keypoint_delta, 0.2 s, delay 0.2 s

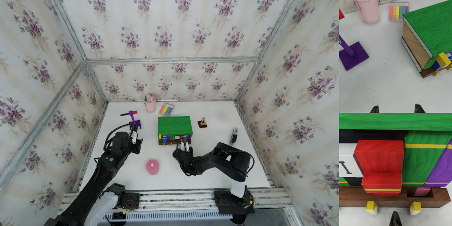R 93 857 428, -3 47 88, 100 -1 4, 0. L -175 707 392, 27 59 76, 94 0 -33, 39. Camera 884, 0 77 64, 100 0 0

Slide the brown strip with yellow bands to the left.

R478503509504503499504502498 L500500500504500499496500502
